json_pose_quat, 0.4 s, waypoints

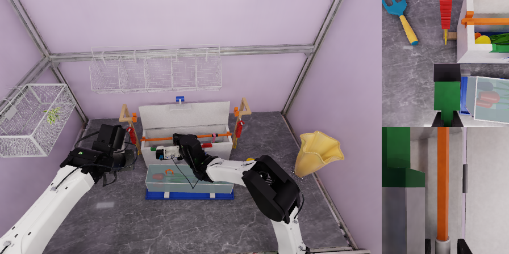R 471 54 143, 86 42 -30, 33 2 95, 29. L 327 230 210, 55 1 -84, 2 -100 1, 9. Camera -62 11 809, 67 -3 -74, -5 -100 -1
{"right": {"position": [0.471, 0.054, 0.143], "rotation": [0.280, 0.471, 0.656, 0.520], "gripper": 0.029}, "left": {"position": [0.327, 0.230, 0.210], "rotation": [0.000, -0.958, -0.012, -0.286], "gripper": 0.009}}

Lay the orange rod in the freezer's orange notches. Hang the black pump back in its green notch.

{"right": {"position": [0.380, -0.046, 0.229], "rotation": [0.209, 0.622, 0.563, 0.503], "gripper": 0.030}, "left": {"rotation": [0.001, -0.958, -0.012, -0.286], "gripper": 0.000}}
